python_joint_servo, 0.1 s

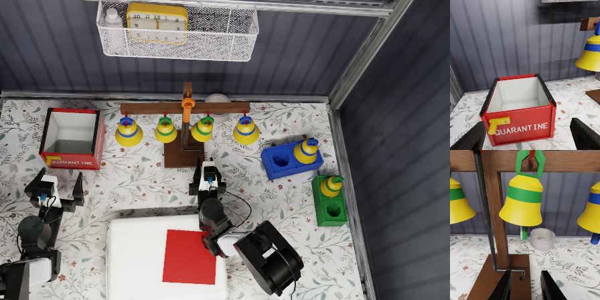R joints 34 119 47 72 33 0, 459 -98 138, 100 2 0, 2 -100 0, 33. L joints 2 97 22 75 10 6, 415 289 159, 99 -13 0, -13 -99 -7, 92. Camera 2 -2 1205, 42 -13 -90, -6 -99 12
right.servo_j([0.594, 2.071, 0.814, 1.263, 0.574, -0.006])
right.gripper.move(0.033)
left.servo_j([0.031, 1.695, 0.382, 1.305, 0.176, 0.096])
left.gripper.move(0.092)

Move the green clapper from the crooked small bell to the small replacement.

right.servo_j([0.591, 2.077, 0.825, 1.257, 0.571, -0.007])
right.gripper.move(0.031)
